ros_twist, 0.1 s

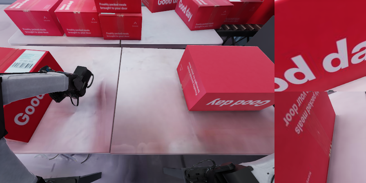R 303 -757 87, 92 30 -27, 17 -90 -40, 0. L 389 377 99, 26 91 -33, 90 -35 -26, 18. Camera 69 -4 555, 54 -6 -84, -6 -100 3

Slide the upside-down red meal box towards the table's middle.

right_twist: {linear: {x: 0.015, y: 0.051, z: 0.005}, angular: {x: -0.29, y: -0.09, z: 0.09}}
right_gripper: {position: 0.019}
left_twist: {linear: {x: 0.000, y: 0.000, z: 0.000}, angular: {x: 0.00, y: 0.00, z: 0.00}}
left_gripper: {position: 0.019}
